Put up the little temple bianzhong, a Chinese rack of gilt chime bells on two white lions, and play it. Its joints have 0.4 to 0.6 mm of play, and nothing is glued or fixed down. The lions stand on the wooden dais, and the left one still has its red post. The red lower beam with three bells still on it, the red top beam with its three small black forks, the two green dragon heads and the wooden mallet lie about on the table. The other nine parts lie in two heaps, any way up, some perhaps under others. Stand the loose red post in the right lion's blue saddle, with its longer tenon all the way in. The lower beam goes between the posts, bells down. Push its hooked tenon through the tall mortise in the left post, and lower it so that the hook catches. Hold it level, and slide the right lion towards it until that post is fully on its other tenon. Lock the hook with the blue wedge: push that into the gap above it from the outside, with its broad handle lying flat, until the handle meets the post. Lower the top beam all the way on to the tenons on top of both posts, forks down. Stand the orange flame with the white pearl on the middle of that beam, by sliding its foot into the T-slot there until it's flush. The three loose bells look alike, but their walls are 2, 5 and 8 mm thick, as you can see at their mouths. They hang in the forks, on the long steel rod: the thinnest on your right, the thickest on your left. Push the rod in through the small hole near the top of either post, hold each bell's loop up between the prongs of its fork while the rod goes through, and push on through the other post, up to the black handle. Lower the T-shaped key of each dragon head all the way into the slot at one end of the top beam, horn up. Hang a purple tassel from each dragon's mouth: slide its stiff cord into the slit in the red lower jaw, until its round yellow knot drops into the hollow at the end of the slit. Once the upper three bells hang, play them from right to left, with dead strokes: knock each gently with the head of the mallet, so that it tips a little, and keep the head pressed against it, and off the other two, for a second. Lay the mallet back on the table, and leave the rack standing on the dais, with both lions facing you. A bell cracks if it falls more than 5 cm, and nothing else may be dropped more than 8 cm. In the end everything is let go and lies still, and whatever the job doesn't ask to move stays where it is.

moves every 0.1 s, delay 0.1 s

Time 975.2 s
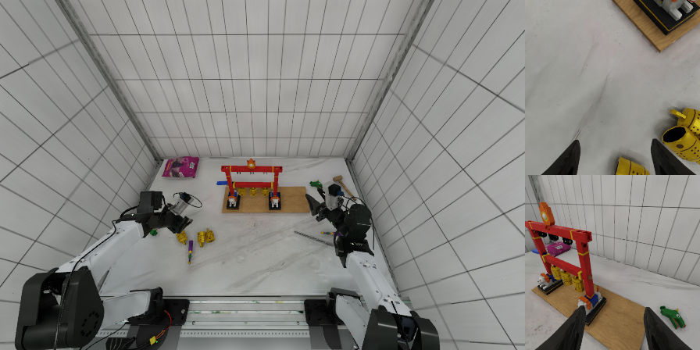C551 R547648345450509586587502550054 L415681341525585547579510440068

R496507468505484501500 L495509485487505509500
R495508464506483501500 L494509482486506509500
R500515460505484501500 L494508482486506510500
R497511467504486501500 L495507484488505508500
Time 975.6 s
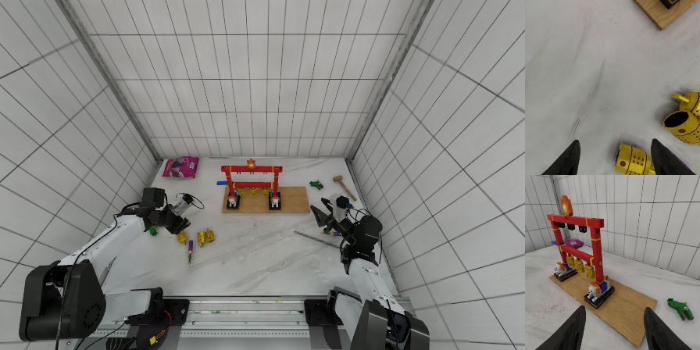C551 R549653336441505581581502559054 L413683338519591537576510436068

R492502479504488500500 L493507479485507510500
R490497487503491499500 L491506476482509512500
R493498492502495500500 L489504473480511513500
R496499494 L490504472480511512500
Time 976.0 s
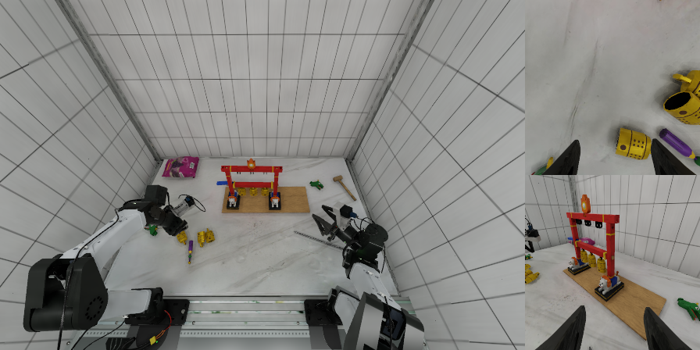C551 R548653333435503576576500565054 L410683334512596525570510429068

R497500495 L490504471481510511500
R498501496 L494503476485507508500
R498501497 L495502479486506506500
R499500498 L495500481487506505500
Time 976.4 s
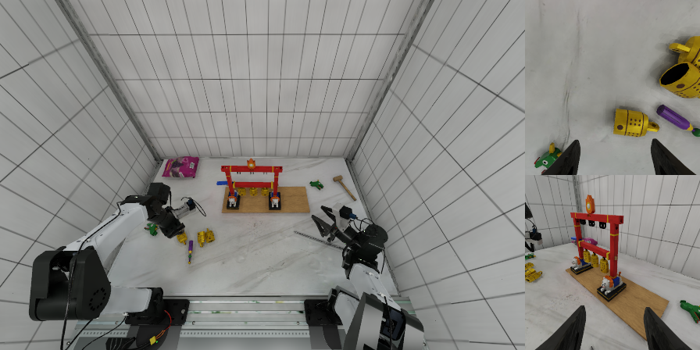C551 R547653332434503575575500566054 L408684331505599515565508424068

L495499482487506505500
L495499481487507505500
L495499480487507505500
L497499482488506505500
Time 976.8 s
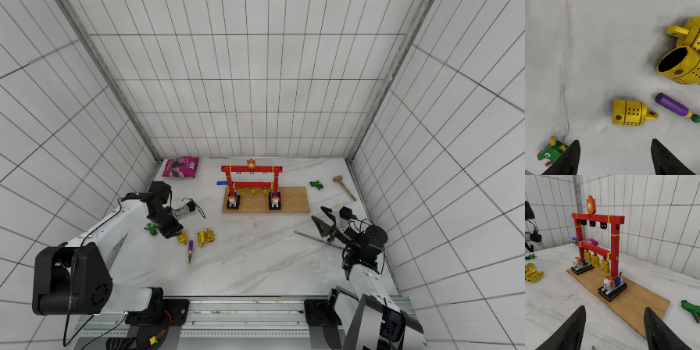C551 R547653332434503575575500566054 L407683328501600508561505421068

L498500484490504503500
L500500487492503502500
L500501488493502501500
L500500490494502501500
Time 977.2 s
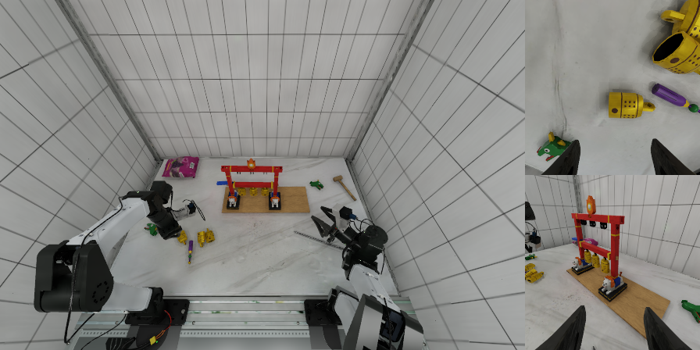C551 R547653332434503575575500566054 L406683327499600505559504420068

L501500490494501501500
L501500492495501500500
L501500494497501500500
L500500496
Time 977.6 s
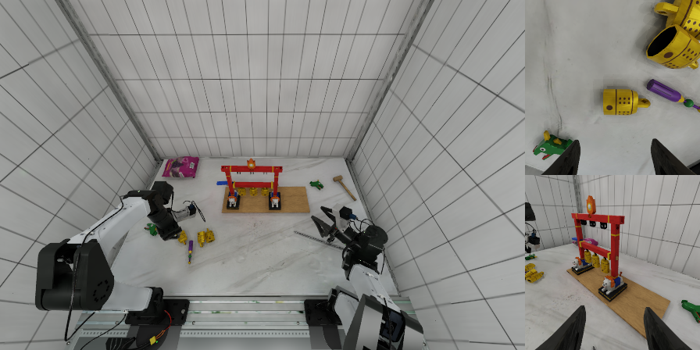C551 R547653332434503575575500566054 L406683325499600501558501419068

hold
hold
hold
hold
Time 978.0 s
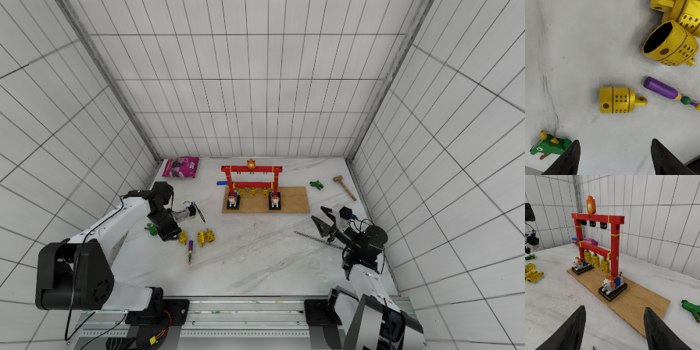C551 R547653332434503575575500566054 L406683325499600500558501419068

L500513501
L501523500
L501525500
L501526500500501500500
L501523504
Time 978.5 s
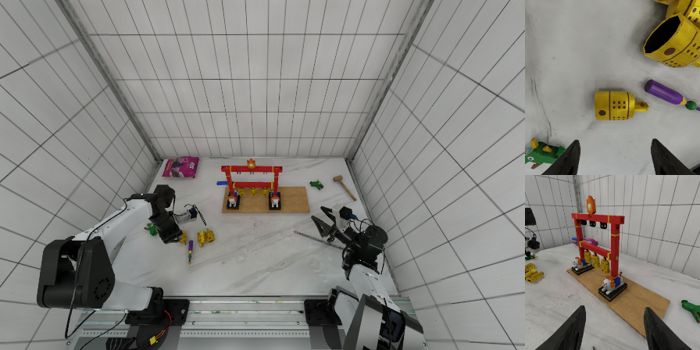C551 R547653332434503575575500566054 L406689324499600499558500418068

L501519504
L500518502
L500516502
L500516501
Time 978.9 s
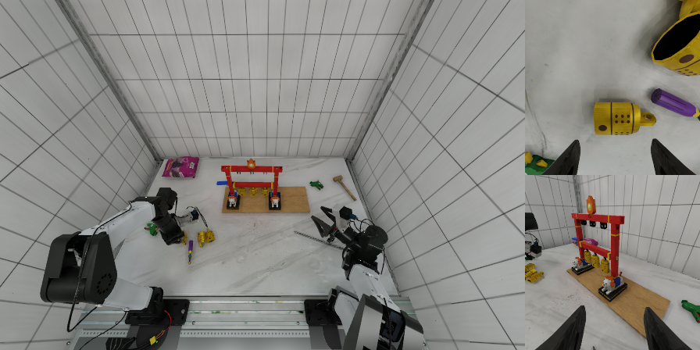C551 R547653332434503575575500566054 L407693324499600500557501418068

L500513501
L500513501
L500513500
L500514499
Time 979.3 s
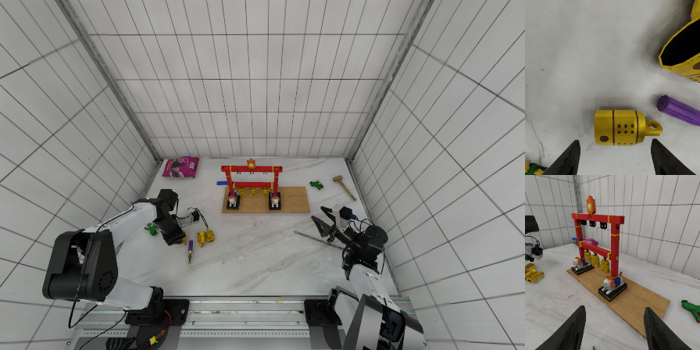C551 R547653332434503575575500566054 L406696325499600500557501418068

L500513499
L500510499
L500508499
L500506498
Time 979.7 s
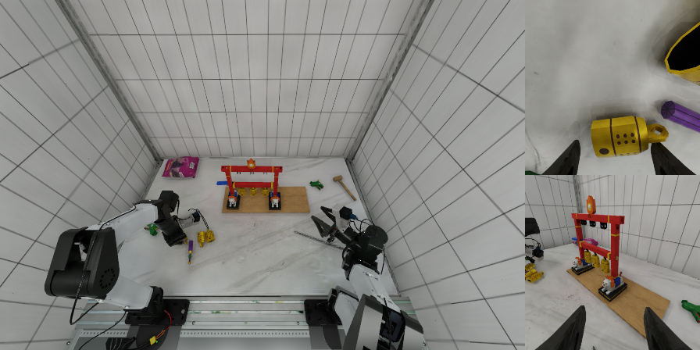C551 R547653332434503575575500566054 L406697325499600501557501418068

L500506498
L500506498
L500506498
L500505498
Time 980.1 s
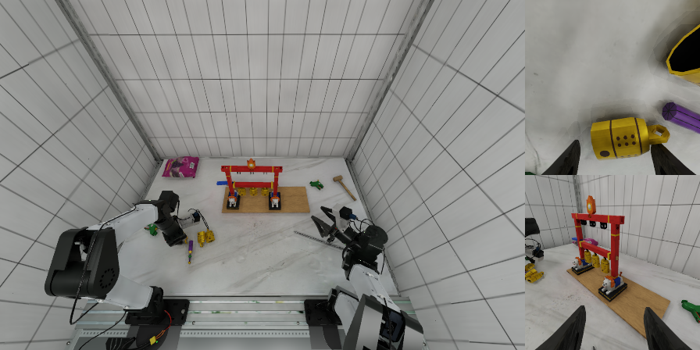C551 R547653332434503575575500566054 L406698325499600501557501418068

L500503499
hold
hold
hold
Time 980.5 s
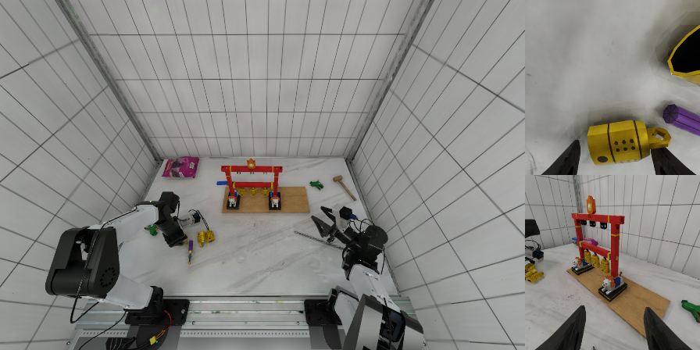C551 R547653332434503575575500566054 L406698325499600501557501418068

hold
hold
L500500499500500500463
L500500499500500500463
L501500500500500500480
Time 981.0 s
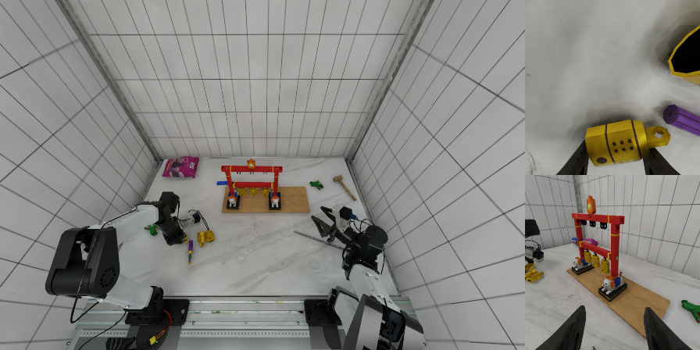C551 R547653332434503575575500566054 L406699325499600500557501418048

L501500500500500500484
L500499500500500500484
L500499500500500500484
L500490500
L501482500
L500468499
L500456502
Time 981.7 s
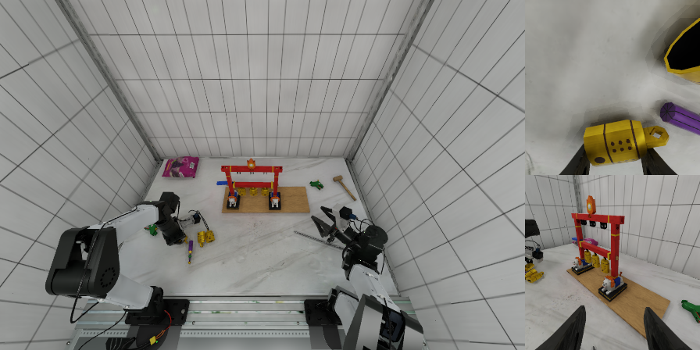C551 R547653332434503575575500566054 L407695324499600498557499418048

L500461503
L500474500
L499488496
L499492497
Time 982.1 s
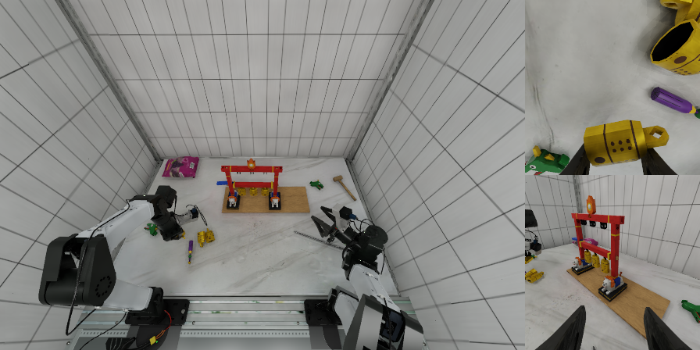C551 R547653332434503575575500566054 L407689325499600500557501418048

L500492500
L500492502
L500492503
L500493504
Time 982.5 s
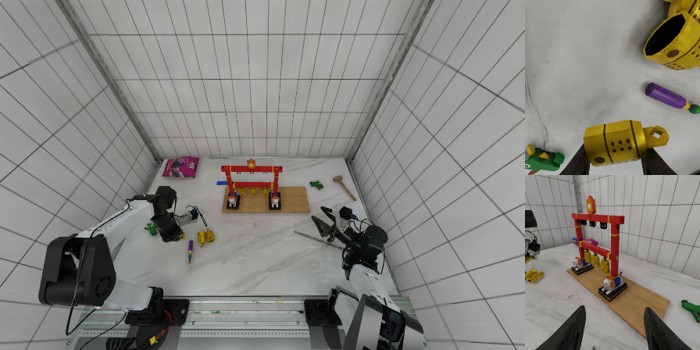C551 R547653332434503575575500566054 L407689324499600499557500418048

L500495503
L499498501
hold
hold
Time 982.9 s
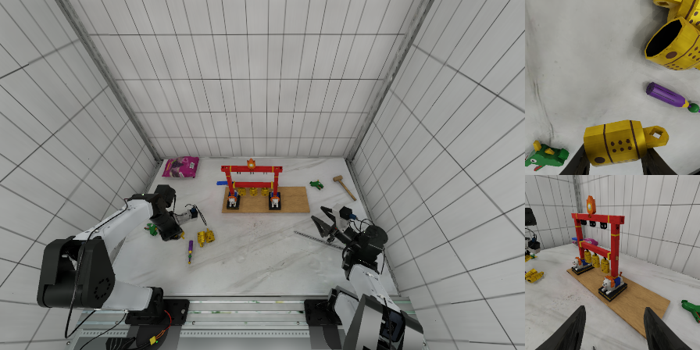C551 R547653332434503575575500566054 L407687324499600500557501418048

hold
L515501497499494499490
L529502494498488498490
L538502492497485497490
L541503487496480497490
L541504484496477496490
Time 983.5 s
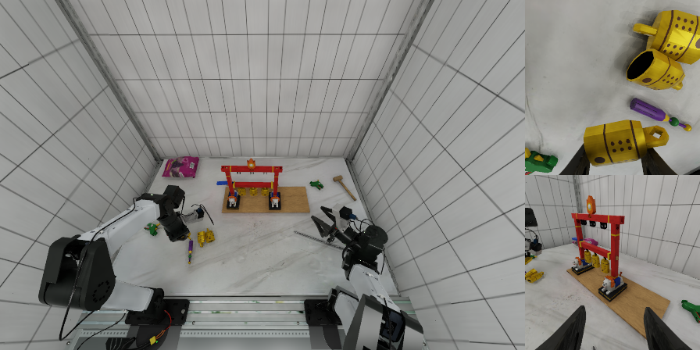C551 R547653332434503575575500566054 L416687323499600499562500422048

L538504483495477497490
L538505479495476497490
L537506475493474498490
L534506474493476498490
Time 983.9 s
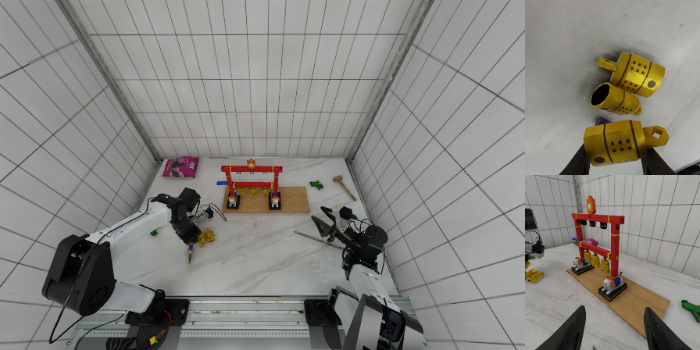C551 R547653332434503575575500566054 L431687318502600497576496435048

L532508470492475499490
L528510469492475501490
L524510471492477501490
L518512475493480501490
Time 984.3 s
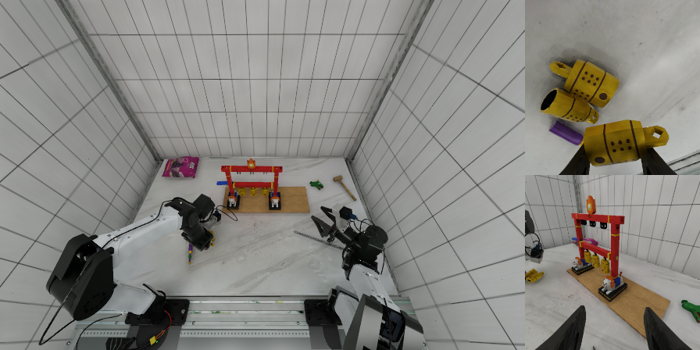C551 R547653332434503575575500566054 L440688311503600493585494448048

L512515480494483501490
L507519484495487502490
L505520489496491501490
L503520493497493501490
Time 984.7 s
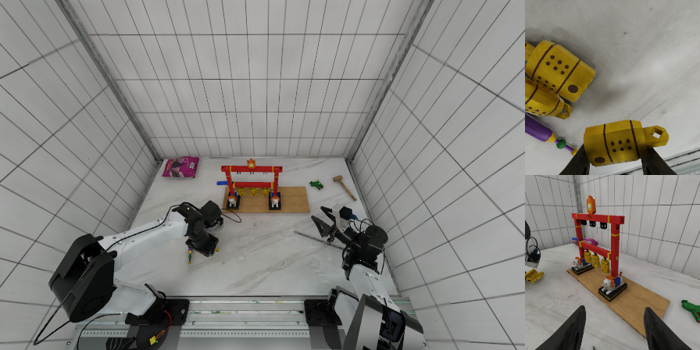C551 R547653332434503575575500566054 L443691307503599491591493459048

L502518495497495501490
L501517495497496501490
L501517496498498501490
L500519495497498501490
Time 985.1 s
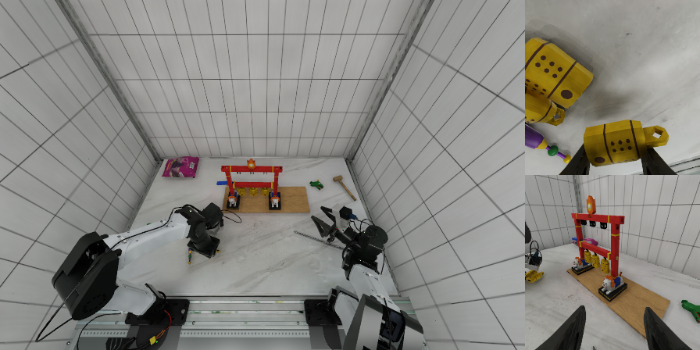C551 R547653332434503575575500566054 L443693307504600491592493461048

L499520494497498501490
L499518495497498501490
L499514495
L500511496
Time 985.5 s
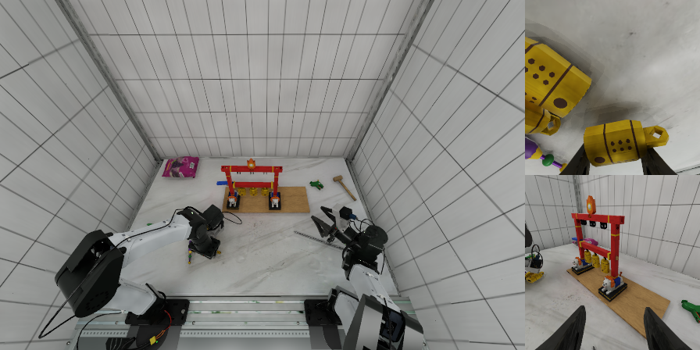C551 R547653332434503575575500566054 L444696307504600491592493461048

L499510495497499501490
L499510494497499501490
L498510494497499501490
L498509494497499501490
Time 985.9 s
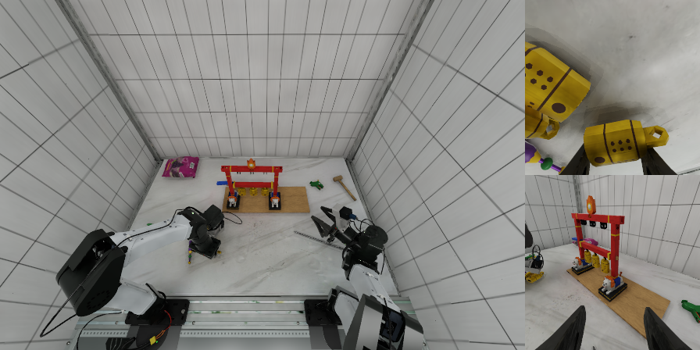C551 R547653332434503575575500566054 L443697306503599489592493462048

L499505496498499501514
L501502499499499500508
L501501499500500500505
hold
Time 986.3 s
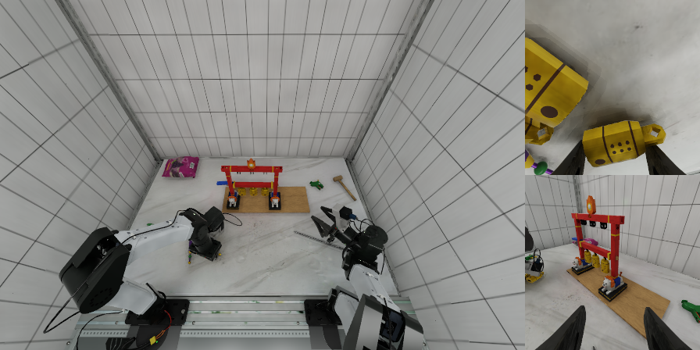C551 R547653332434503575575500566054 L443698306503599488592493463055

hold
hold
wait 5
L499485502
L499470504
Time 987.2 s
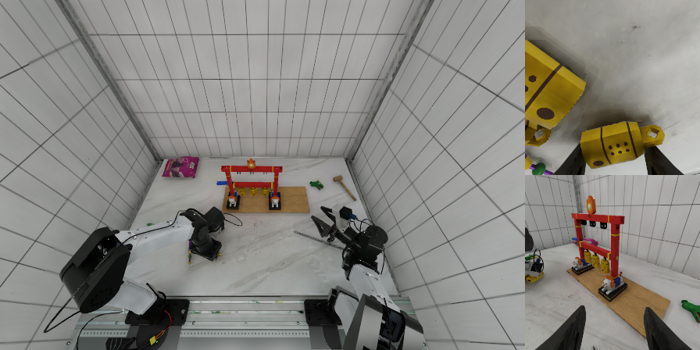C551 R547653332434503575575500566054 L443698305503599488592493462055

L497458506501503497500
L496451510503506493500
L491463509504512489500
L488476508504518487500
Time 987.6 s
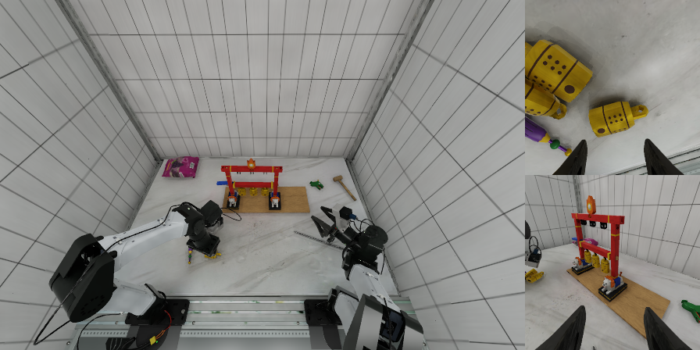C551 R547653332434503575575500566054 L442686309509599492590488458055

L488488508506522486507
L491494509508525485507
L492497510511526484507
L494496514514527483500
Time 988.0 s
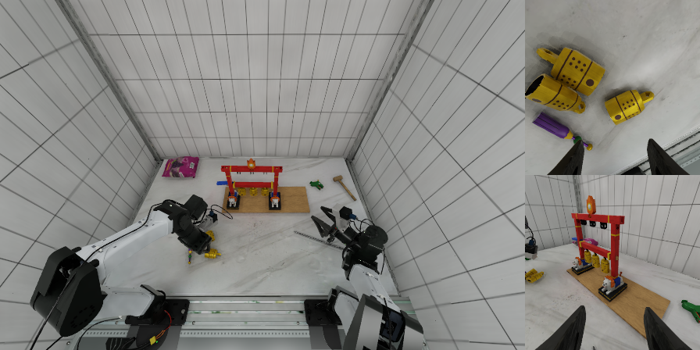C551 R547653332434503575575500566054 L437685310520598494579480442063

L495494516518527484505
L496493517520527485500
L496492518522527486500
L496492518523526487500
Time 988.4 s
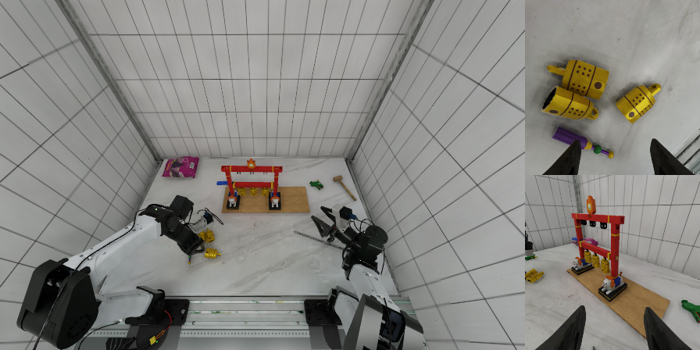C551 R547653332434503575575500566054 L433685312530595501565480427067

L495492519524525489500
L495491518525525490500
L494490518526525492500
L493490518527524493500
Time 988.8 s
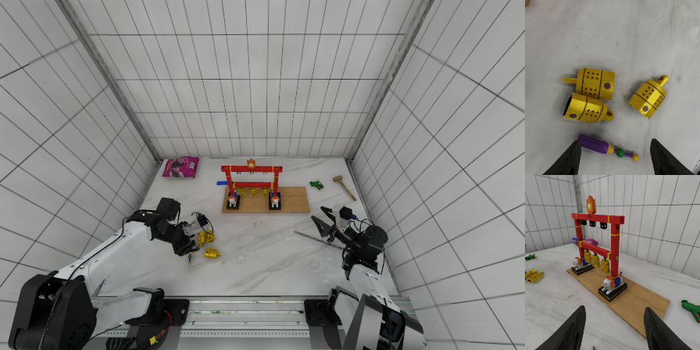C551 R547653332434503575575500566054 L429685316539591513546492412067

L498490515522519495500
L498489514521518496500
L499489513520516497500
L496490512520515497500
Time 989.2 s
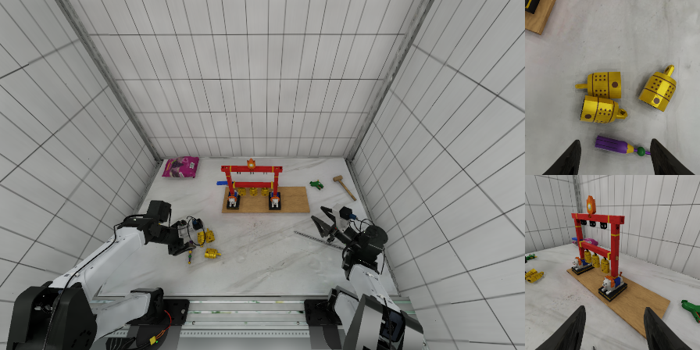C551 R547653332434503575575500566054 L426685318543588521533506406067

L499491510516512497500
L499490511515511497500
L498490511516511498500
L496490511517511498500
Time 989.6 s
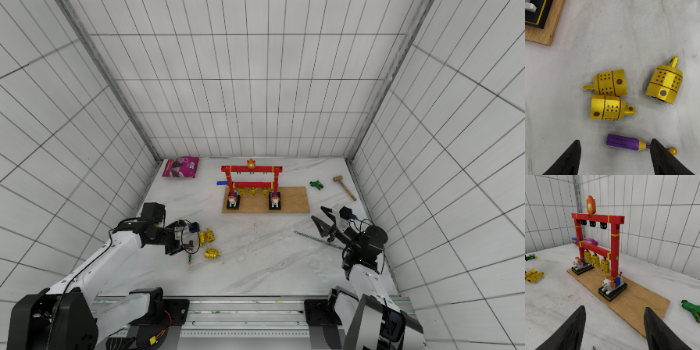C551 R547653332434503575575500566054 L424684319545585527526516405067

L497490510517511499500
L500490509513509498500
L502491508510507498500
L503492507507505497500
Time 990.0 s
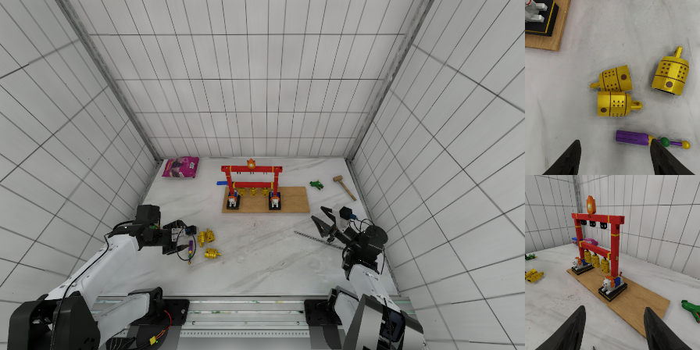C551 R547653332434503575575500566054 L423684320547583531520524405067

L503492506506503497500
L503493506506503497500
L503493506505502497500
L502494505504502498500
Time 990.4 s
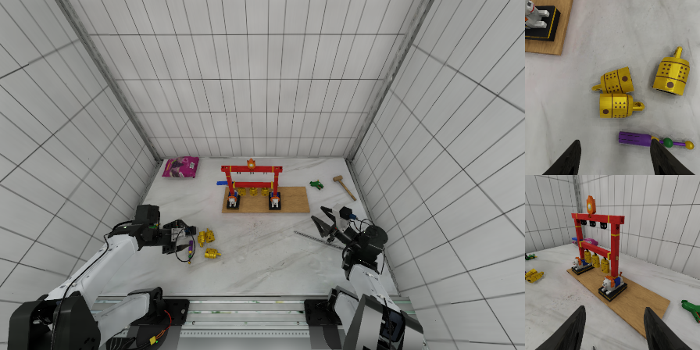C551 R547653332434503575575500566054 L424683321548582532519526405067

L502495504503501499500
L501496502
L500497502
hold
